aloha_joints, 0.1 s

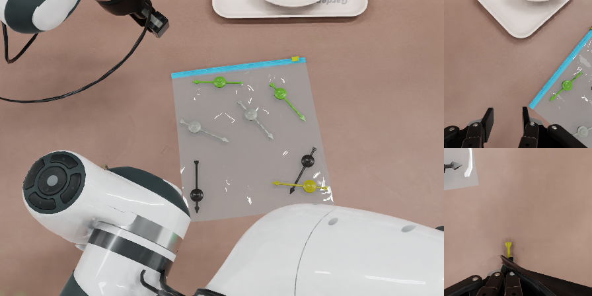R joints 90 54 -16 -79 17 130 159, 149 192 15, 0 0 -100, -100 -2 0, 2. L joints -23 18 -14 -126 8 158 -1, 501 157 125, 20 -17 -97, -65 -76 0, 40. Camera -1 0 865, 35 3 -94, 3 -100 -2
[-0.395, 0.322, -0.253, -2.200, 0.147, 2.749, -0.025, 0.45, 1.576, 0.934, -0.282, -1.371, 0.294, 2.272, 2.781, 0.02]

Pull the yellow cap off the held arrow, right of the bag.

[-0.395, 0.320, -0.253, -2.201, 0.147, 2.749, -0.025, 0.44, 1.577, 0.930, -0.283, -1.379, 0.293, 2.272, 2.780, 0.00]
